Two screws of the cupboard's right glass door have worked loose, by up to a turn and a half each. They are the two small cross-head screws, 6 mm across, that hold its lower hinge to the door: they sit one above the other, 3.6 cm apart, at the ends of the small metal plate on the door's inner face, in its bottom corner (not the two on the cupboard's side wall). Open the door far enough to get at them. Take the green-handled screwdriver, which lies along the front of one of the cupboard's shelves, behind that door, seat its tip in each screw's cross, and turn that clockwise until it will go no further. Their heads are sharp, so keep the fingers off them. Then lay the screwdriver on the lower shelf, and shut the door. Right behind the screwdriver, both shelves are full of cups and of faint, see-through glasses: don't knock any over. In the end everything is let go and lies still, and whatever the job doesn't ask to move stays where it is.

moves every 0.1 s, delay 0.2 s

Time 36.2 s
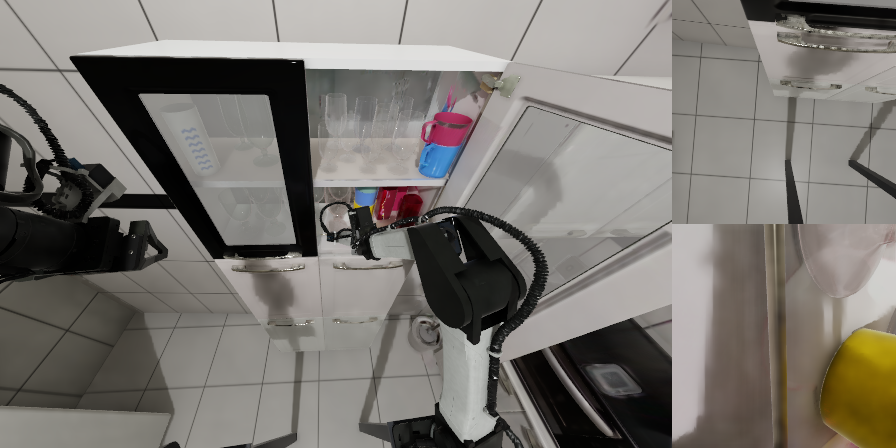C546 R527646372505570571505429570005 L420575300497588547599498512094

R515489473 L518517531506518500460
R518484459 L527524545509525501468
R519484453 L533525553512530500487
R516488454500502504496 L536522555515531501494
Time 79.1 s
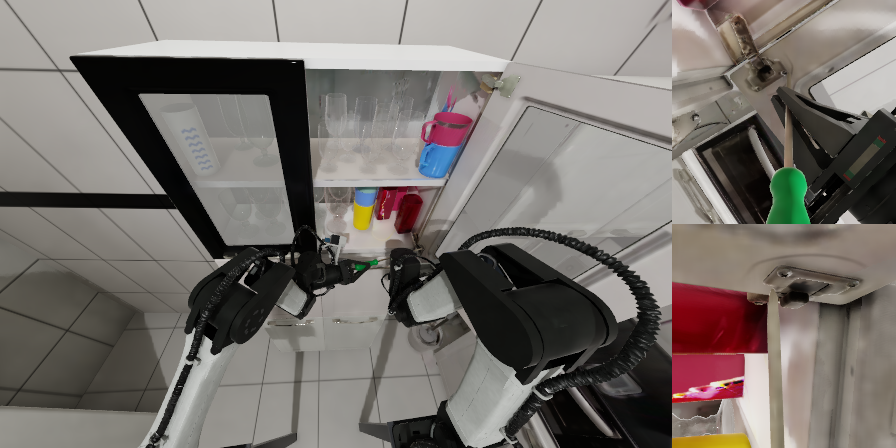C546 R559639349532536587511590458005 L529637337595503532519416450019

hold
hold
R501502502 L502502501
R503503504 L504503502497500499490
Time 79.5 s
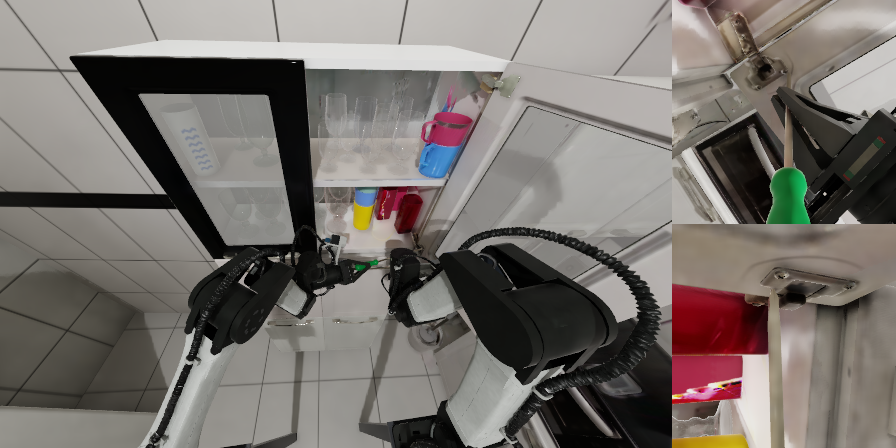C546 R560639349533537587512590458005 L529637337595503532519416450019

R503503504 L503503502497500499490
R501503504 L502503502
R499503504 L500504501
R499503504 L500504501
R499503504 L500504501
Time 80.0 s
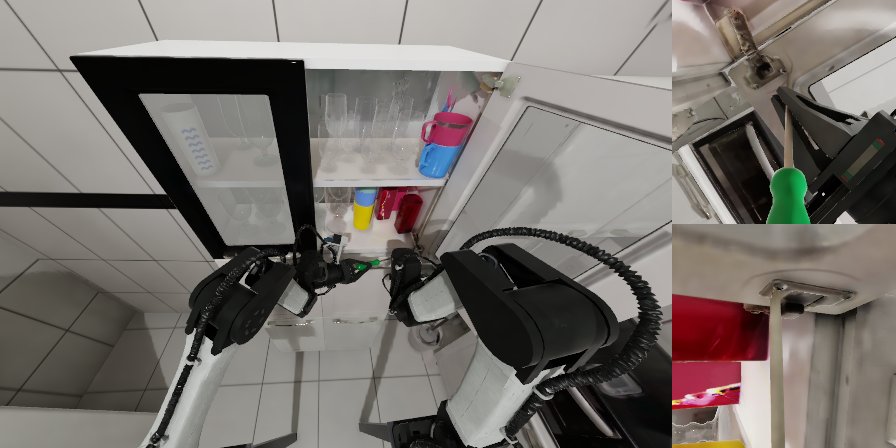C546 R561639349534537587512590457005 L530637337595504531519415451019

R499503504 L500504501
R499503504 L500504501
R498503504 L499504501
R498502503 L499503501
